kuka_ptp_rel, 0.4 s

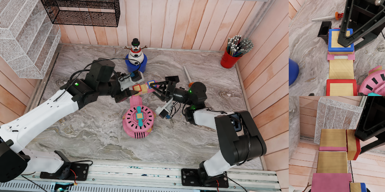R joints 17 94 35 65 -59 -98, 321 -59 218, 25 97 6, -23 0 97, 49. L joints -37 80 70 -28 17 30, 299 16 247, 43 -69 -59, -90 -36 -24, 43. Camera -91 -30 853, 50 1 -86, 4 -100 2

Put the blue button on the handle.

R: PTP_REL {A1 -1.51, A2 -8.60, A3 -4.00, A4 -11.65, A5 4.23, A6 8.36}
R: GRIP(37.4)
L: PTP_REL {A1 -5.32, A2 6.32, A3 8.38, A4 -10.39, A5 -14.17, A6 -22.71}
L: GRIP(83.3)
